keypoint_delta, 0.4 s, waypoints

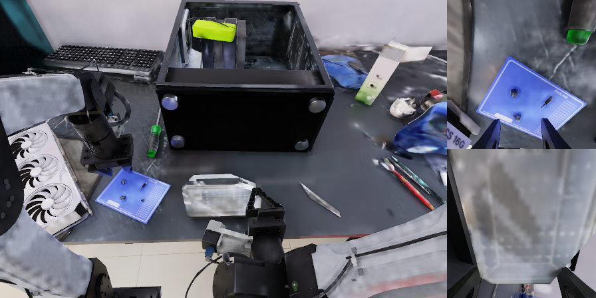R 72 479 239, -10 24 97, -1 -97 24, 80. L -244 499 341, 1 100 4, 98 -2 18, 44. Camera 564, 1 77 63, 100 -1 0

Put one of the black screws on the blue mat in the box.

R500500500500490502500510498 L493521499502502502493500501
